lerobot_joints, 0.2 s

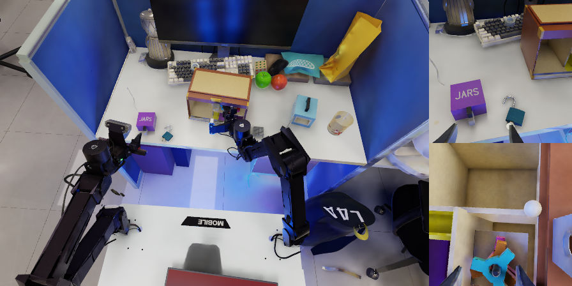R joints 30 123 56 60 5 -89, 493 -45 95, 90 41 -14, 13 5 99, 38. L joints -2 37 26 -9 10 4, 288 274 200, 92 -20 -34, -21 -98 1, 41. Camera -118 -21 908, 48 1 -88, 6 -100 2
{"right_j1.pos": 30.5, "right_j2.pos": 122.5, "right_j3.pos": 56.4, "right_j4.pos": 60.3, "right_j5.pos": 4.8, "right_j6.pos": -89.0, "right_grip.pos": 44, "left_j1.pos": -1.8, "left_j2.pos": 37.1, "left_j3.pos": 26.0, "left_j4.pos": -8.7, "left_j5.pos": 10.4, "left_j6.pos": 4.5, "left_grip.pos": 47}

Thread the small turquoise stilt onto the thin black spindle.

{"right_j1.pos": 31.3, "right_j2.pos": 117.7, "right_j3.pos": 49.6, "right_j4.pos": 61.2, "right_j5.pos": 7.4, "right_j6.pos": -85.5, "right_grip.pos": 46, "left_j1.pos": -1.8, "left_j2.pos": 37.1, "left_j3.pos": 26.0, "left_j4.pos": -8.7, "left_j5.pos": 10.4, "left_j6.pos": 4.5, "left_grip.pos": 47}
